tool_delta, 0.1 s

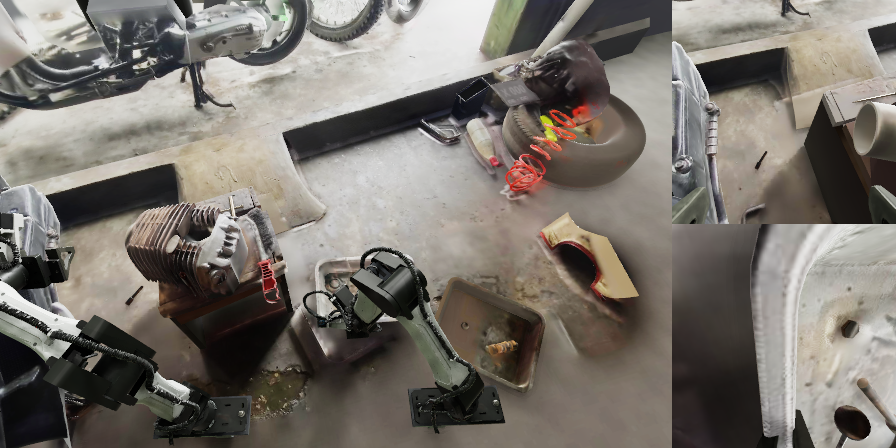R 59 1163 426, -6 95 32, -7 -32 94, 7. L -585 676 388, -4 56 83, 100 -3 6, 94. Camera 865, 0 83 56, 100 0 0

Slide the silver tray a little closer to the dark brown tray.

R497514509493497506493 L500500500
